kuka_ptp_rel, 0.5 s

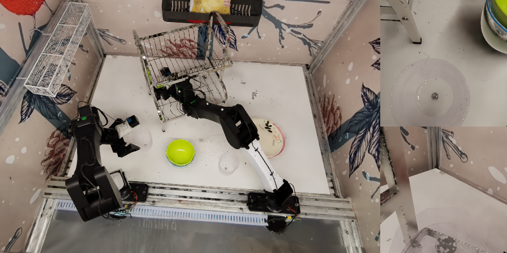R joints 46 149 112 28 -6 -2, 494 214 113, 63 76 -17, 77 -63 0, 90. L joints 26 61 42 -68 40 85, 186 275 127, 31 -56 -77, -87 -50 1, 89. Camera -176 32 951, 47 2 -88, 7 -100 1

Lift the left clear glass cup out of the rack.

R: PTP_REL {A1 0.06, A2 0.01, A3 -0.06, A4 0.02, A5 0.09, A6 0.01}
R: GRIP(90.4)
L: GRIP(90.4)
